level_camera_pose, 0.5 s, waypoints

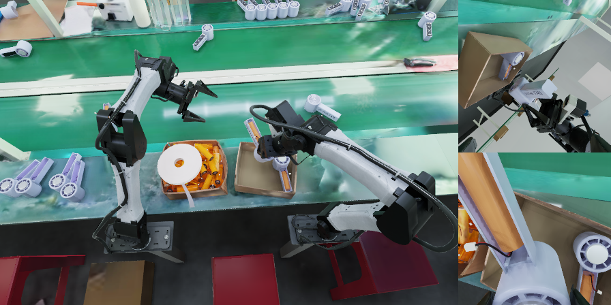R 113 725 388, -29 91 30, 95 22 23, 58. L -85 684 528, 89 41 -19, 45 -75 48, 91. Camera 899, -2 89 46, 100 2 0
R528681347471591530595522523058 L479671382589541481545425548091

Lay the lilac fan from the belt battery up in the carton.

R533682336493600506600506503017 L479671382589541481545425549092
